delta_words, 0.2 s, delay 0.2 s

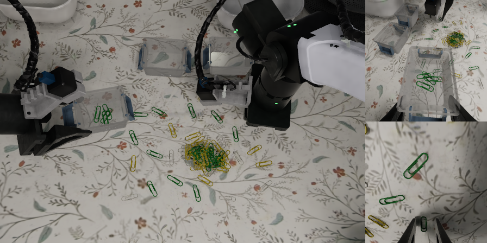R 163 691 277, -2 100 1, 13 -1 99, 25. L -129 629 246, 78 59 21, 27 -1 -96, 56. Camera 704, 4 93 36, 100 -5 0

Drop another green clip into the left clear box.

R right 3 up 2 near 4 tipnear 1 close 25 L right 0 tipaway 0 close 41
